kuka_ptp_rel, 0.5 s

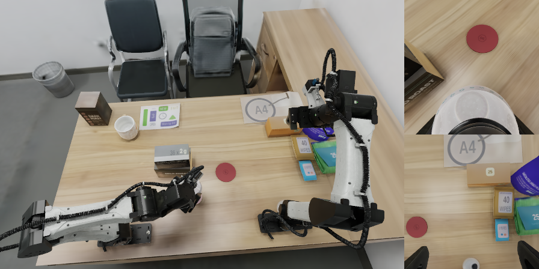R joints -13 77 98 -84 -7 -11, 274 -353 317, 47 1 -88, 0 -100 -2, 94. L joints -78 64 42 -32 -20 -25, 120 39 147, 46 -47 -75, -72 -70 -1, 66. Camera -110 4 919, 51 -2 -86, -8 -100 -2

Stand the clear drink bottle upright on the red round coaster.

L: PTP_REL {A1 0.02, A2 2.92, A3 27.88, A4 -24.82, A5 0.01, A6 -0.03}
L: GRIP(26.2)
